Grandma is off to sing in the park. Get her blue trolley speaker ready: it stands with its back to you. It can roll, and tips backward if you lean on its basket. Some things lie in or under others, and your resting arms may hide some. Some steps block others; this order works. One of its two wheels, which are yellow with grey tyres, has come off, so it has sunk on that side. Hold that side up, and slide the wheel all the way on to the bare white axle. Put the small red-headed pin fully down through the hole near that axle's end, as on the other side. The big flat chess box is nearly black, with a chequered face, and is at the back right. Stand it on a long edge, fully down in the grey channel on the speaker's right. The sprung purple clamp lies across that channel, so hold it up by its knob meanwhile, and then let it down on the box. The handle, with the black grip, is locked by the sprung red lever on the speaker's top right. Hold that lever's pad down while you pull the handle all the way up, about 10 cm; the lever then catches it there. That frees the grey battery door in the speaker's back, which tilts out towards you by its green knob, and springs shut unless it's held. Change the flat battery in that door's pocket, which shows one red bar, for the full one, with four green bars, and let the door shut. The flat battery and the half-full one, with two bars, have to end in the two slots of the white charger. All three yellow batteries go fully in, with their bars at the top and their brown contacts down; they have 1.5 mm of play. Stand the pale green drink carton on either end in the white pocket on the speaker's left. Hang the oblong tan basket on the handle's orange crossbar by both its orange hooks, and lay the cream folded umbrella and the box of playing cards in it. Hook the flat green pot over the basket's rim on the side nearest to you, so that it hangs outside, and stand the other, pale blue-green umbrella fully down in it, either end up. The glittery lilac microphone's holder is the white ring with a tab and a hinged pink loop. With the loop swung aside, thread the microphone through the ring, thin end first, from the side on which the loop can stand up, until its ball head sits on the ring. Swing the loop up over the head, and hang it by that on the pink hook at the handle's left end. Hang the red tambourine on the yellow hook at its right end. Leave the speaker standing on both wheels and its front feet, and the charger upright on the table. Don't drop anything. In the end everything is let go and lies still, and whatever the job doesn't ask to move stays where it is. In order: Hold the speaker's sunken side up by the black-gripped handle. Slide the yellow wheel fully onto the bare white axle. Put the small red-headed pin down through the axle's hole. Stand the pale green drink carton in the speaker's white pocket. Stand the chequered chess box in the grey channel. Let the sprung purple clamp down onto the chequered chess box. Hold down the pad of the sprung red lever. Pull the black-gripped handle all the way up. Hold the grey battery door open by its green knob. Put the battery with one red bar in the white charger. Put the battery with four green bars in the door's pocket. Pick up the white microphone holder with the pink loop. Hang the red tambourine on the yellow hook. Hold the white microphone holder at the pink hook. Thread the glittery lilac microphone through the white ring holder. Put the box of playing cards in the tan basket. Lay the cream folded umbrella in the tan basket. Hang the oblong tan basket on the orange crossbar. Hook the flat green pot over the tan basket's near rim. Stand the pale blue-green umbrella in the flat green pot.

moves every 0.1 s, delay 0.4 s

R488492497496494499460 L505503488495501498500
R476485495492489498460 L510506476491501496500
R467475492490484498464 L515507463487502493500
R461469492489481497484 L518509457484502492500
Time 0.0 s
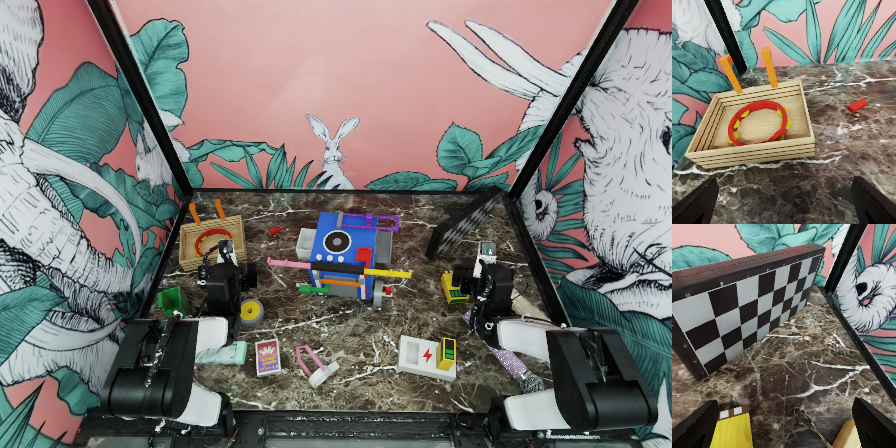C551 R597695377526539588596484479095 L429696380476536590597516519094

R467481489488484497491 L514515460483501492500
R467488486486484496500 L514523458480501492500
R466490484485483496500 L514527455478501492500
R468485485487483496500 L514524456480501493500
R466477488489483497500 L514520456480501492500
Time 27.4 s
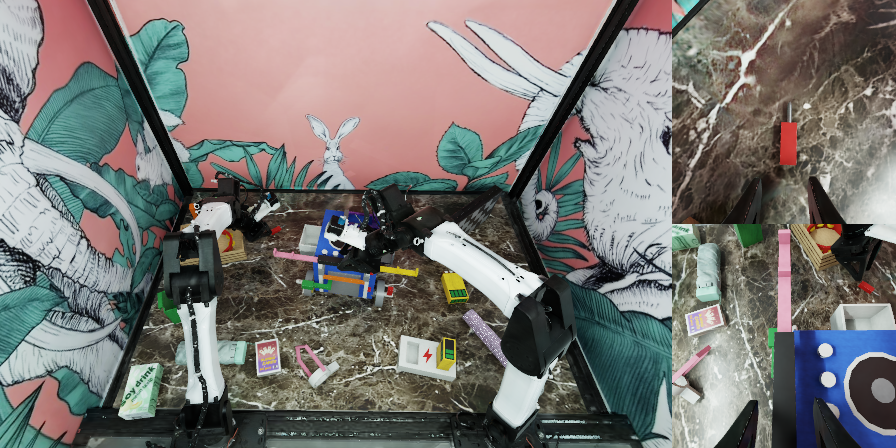C551 R504669364432573510516501599039 L446714420540583540563507423032

R501490498 L509509504
R501490499502500502500 L509509504
R501490499502500502500 L509509504
R501490499502500502500 L509507503
R501492500 L507504502
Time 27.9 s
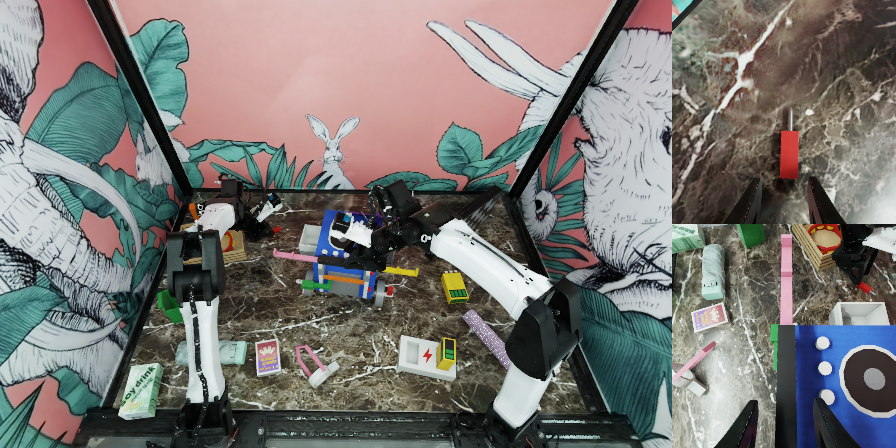C551 R506668363432573509516502599039 L448717422540583540563507423032

R500495500 L506502501
L506502501
L506502500
L506503500
L505502499
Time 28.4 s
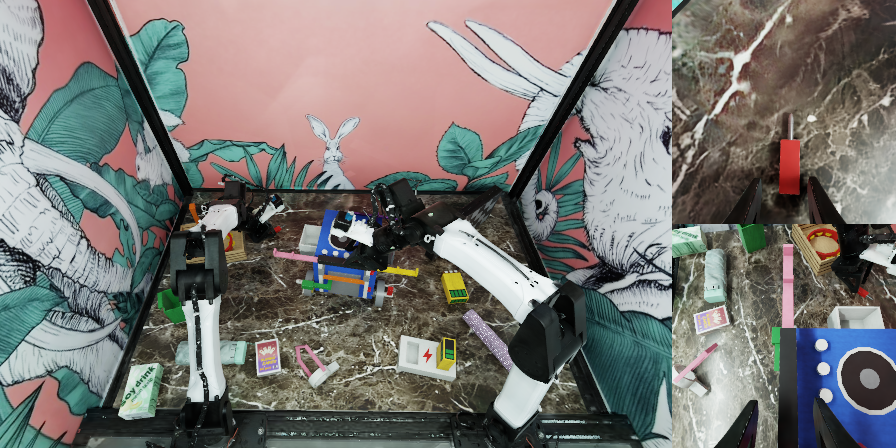C551 R506665363431572511516500599039 L449719422540583540563507423032

L503502499
hold
hold
hold
hold
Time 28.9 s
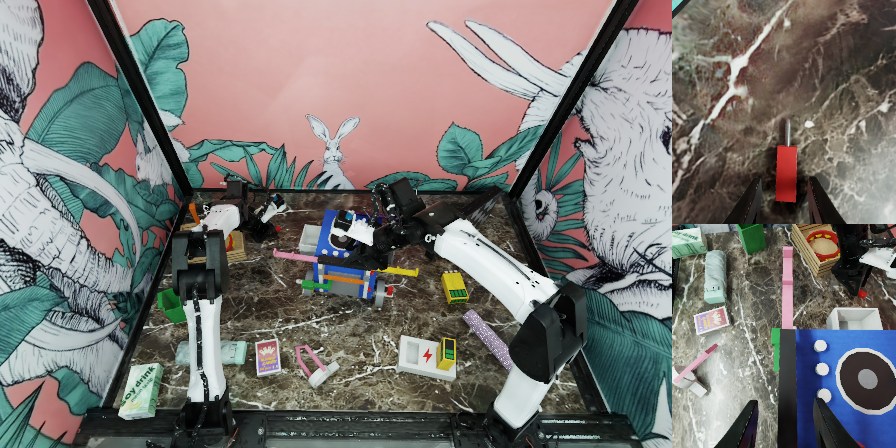C551 R506665363431572511516500599039 L450719423540583540564506423032

L500502499500499500493
L500502499500500500493
L500503499499500500486
L500503497499500500486
L500503497499500500487
L500503497499500500490
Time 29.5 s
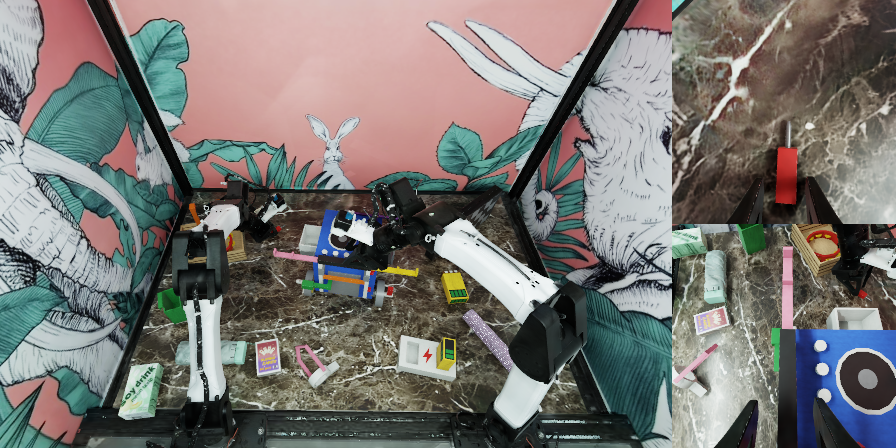C551 R506665363431572511516500599039 L450719423540582540564507424026

L500503497499500500491
L500503497498500500492
L500503497498500500495
L500503497499500500495
L500503497
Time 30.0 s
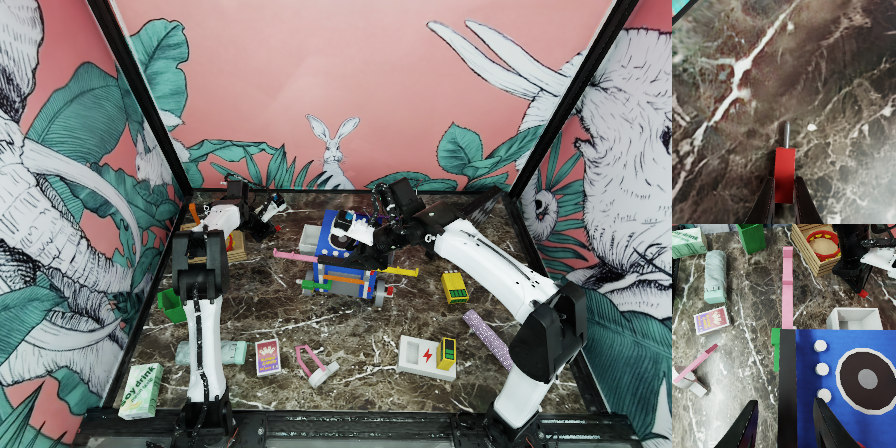C551 R506665363431572511516500599039 L450719423540582541564507424013

L500503497
L500503497
L500503497
L500503497
L500488497
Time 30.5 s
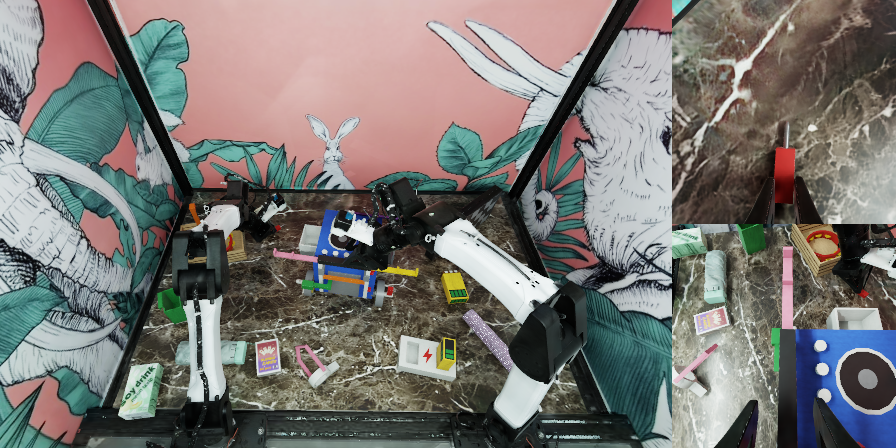C551 R506665363431571511516500599039 L450719423540582541564507424013

L500473497
L501460494495497499490
L502448493494494498490
L504449492492489496490
L506453491490485495490
L507458488489482494490
L507459488489481494490
L506460488489480494490
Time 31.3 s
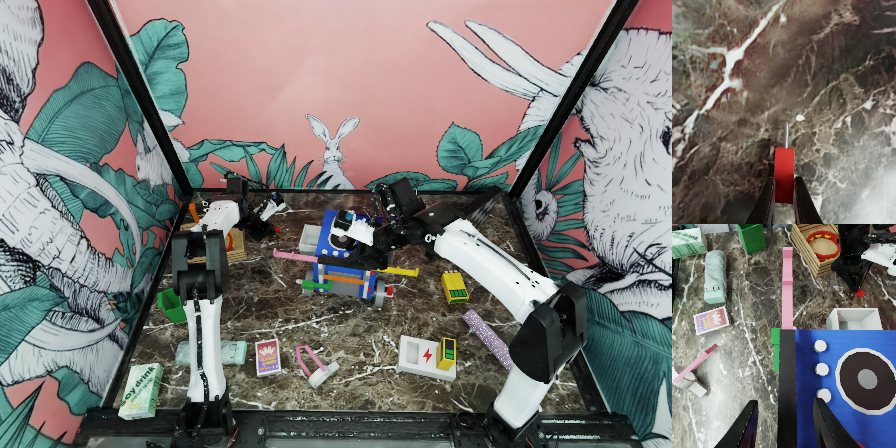C551 R506665363431571511516500599039 L450716419539586533568497427013

L505458490489480494490
L506457491490479494490
L506458491490479494490
L507461490489479494490
L507461490489480494490
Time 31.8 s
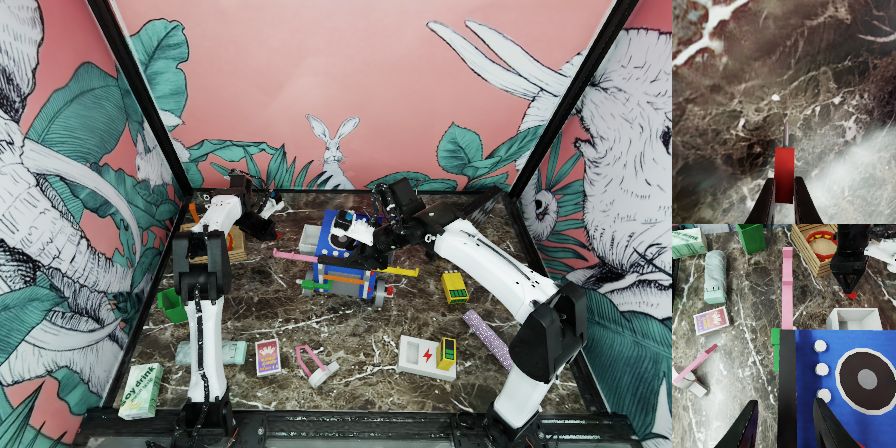C551 R506665363431571511516500599039 L453714411538590519581477447013

L508461491489480493490
L509464490488480493490
L510466488487480492490
L512469488487480491490
L513472487486480490490
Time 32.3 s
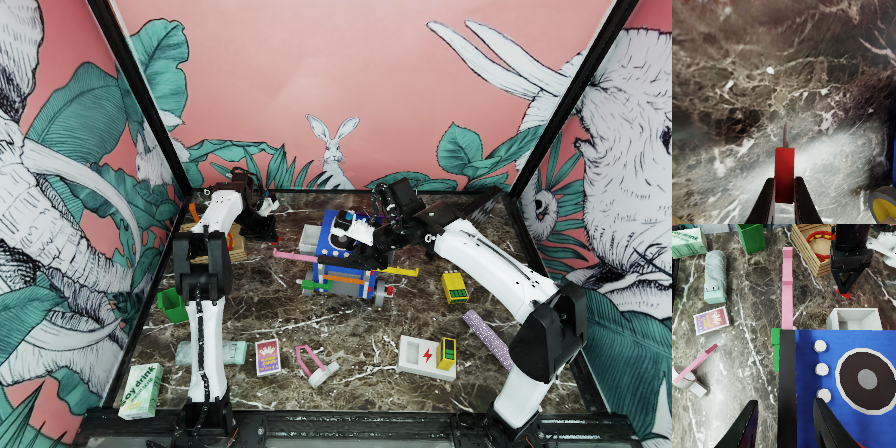C551 R506665363431571511516500599039 L454709406539592510590465475013

L513473487486479490490
L513472487486479490490
L513471488486479490490
L513471486486479490490
L513470485486479490490
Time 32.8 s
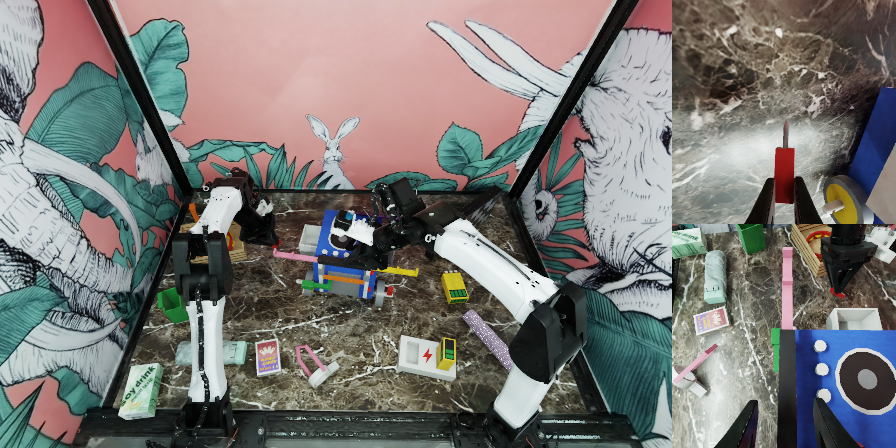C551 R506665363431571511516500599039 L457706399544590500590456509013

L513469484485479491490
L512466483486479491490
L512463484486479490490
L512463483486479490490
L512464485486479490490
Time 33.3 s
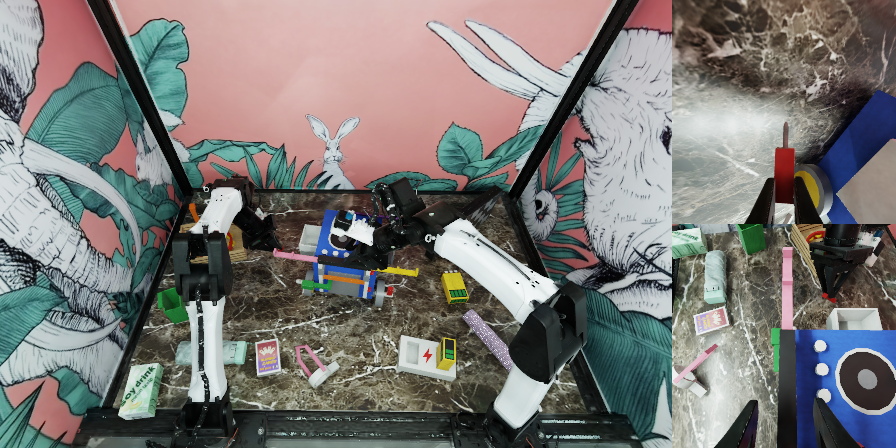C551 R506665363431571511516500599039 L460705393551585491580456541013

L511466484486479490490
L511467484486478490490
L510467486486478490490
L509468489487478490490
L508470493488478490490
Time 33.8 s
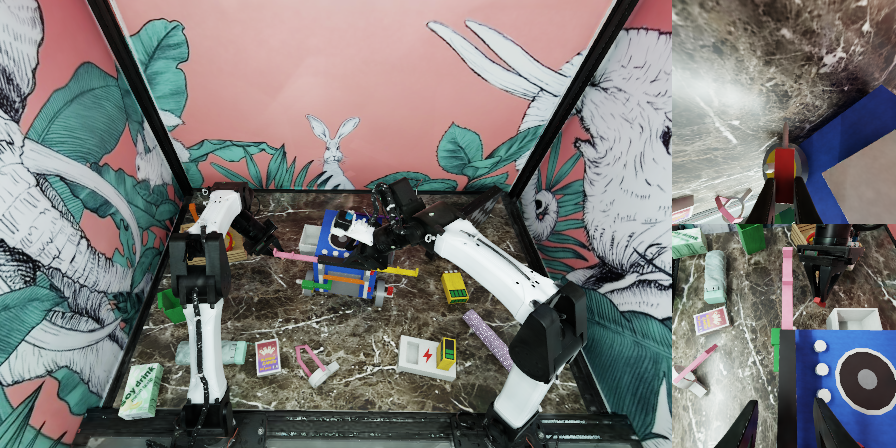C551 R506665363431571511516500599039 L464702386560579486564464568013

L507473493487478490490
L507475493487478490490
L508476494487478490490
L507477494487478490490
L509478495487478490490
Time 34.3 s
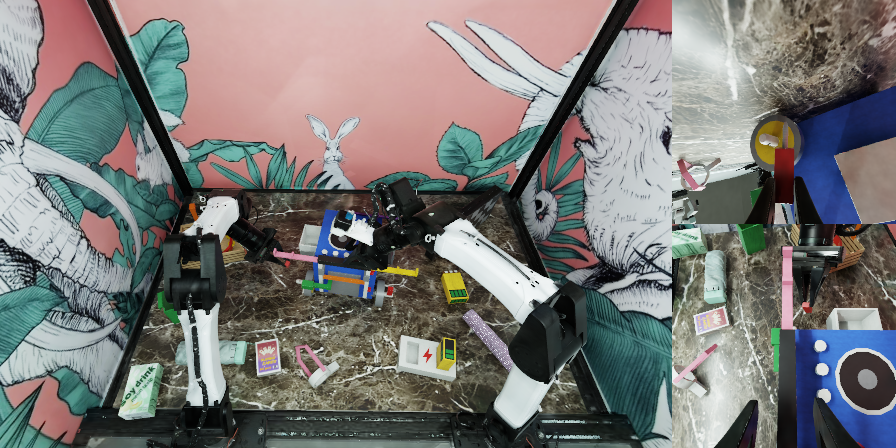C551 R506665363431571511516500599039 L467700379569570484542479588013

L509479495486479490490
L507478500492484492490
L509478504497489494490
L510478506501493495490
L511479505503495496490
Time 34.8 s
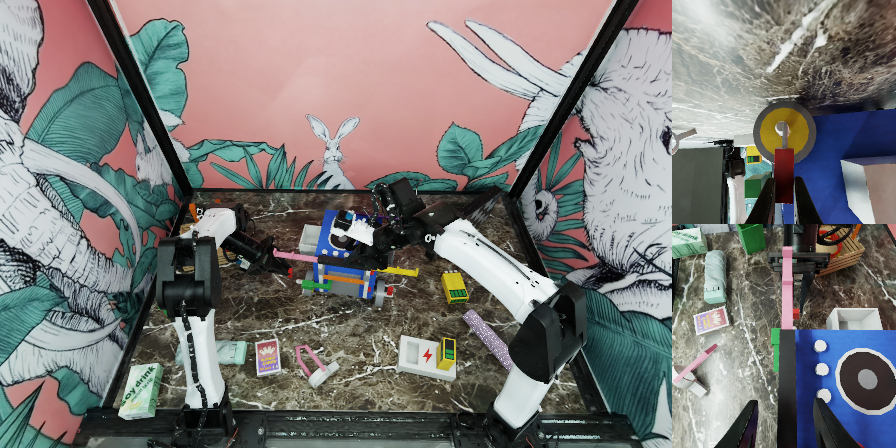C551 R506665363431571511516500599039 L470701373577562486518499598013

L511480504503496496490
L513480503503497496490
L513479504503497496490
L513479504504498496490
L511478505505498496490
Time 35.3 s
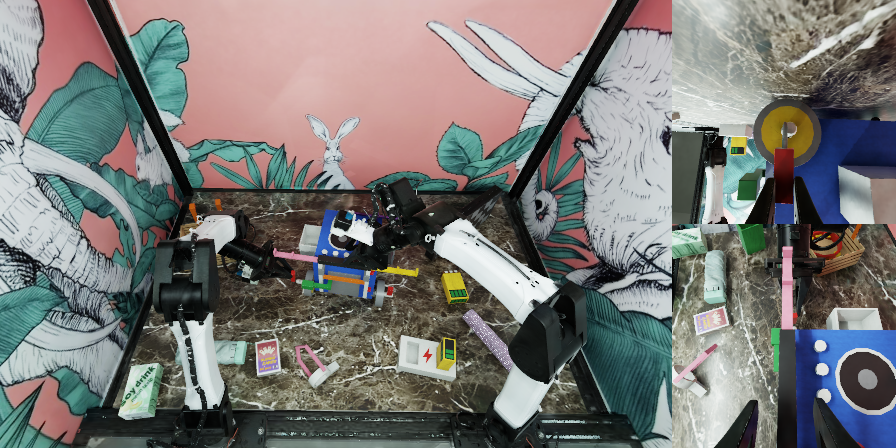C551 R506665363431571511516500599039 L471702373579560489511504599013

L508478506505499496490
L505477506505499496490
L504477506506499496490
L504477506506499496490
L504477506506499496490
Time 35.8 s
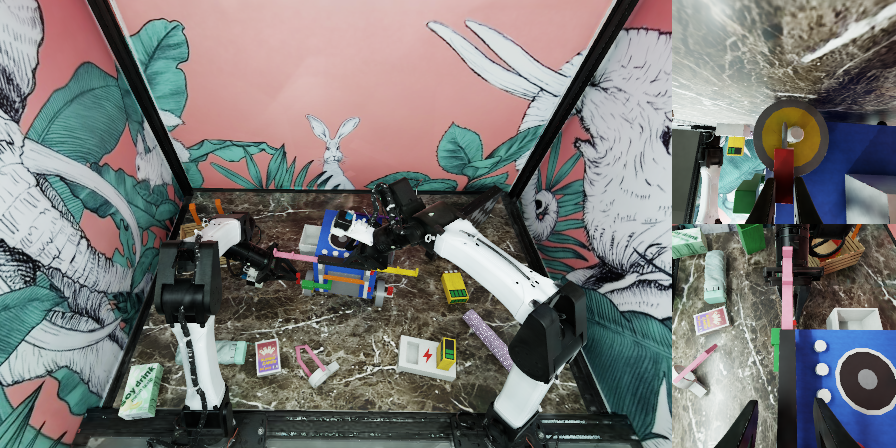C551 R506665363431571511516500599039 L474703372579560489509506599013

L504479506505499496490
L504484506505499496490
L502492504
L500498502
hold
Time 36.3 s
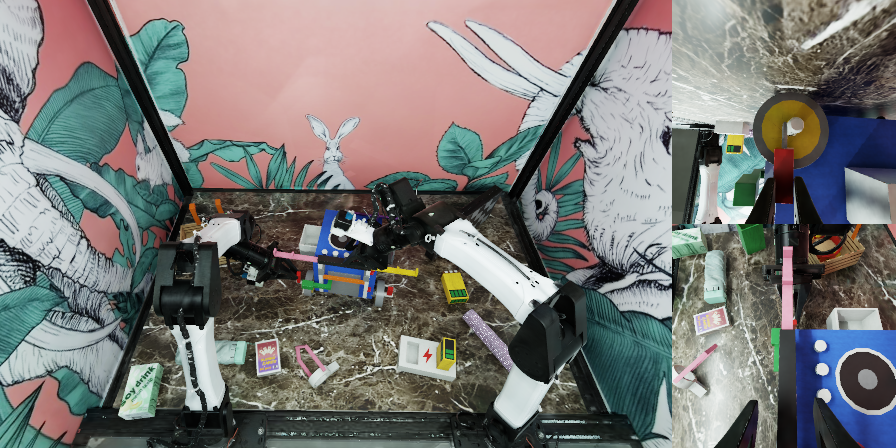C551 R506665363431571511516500599039 L475699372580559491509503600013

hold
hold
L499502500
L499502499
L499502499
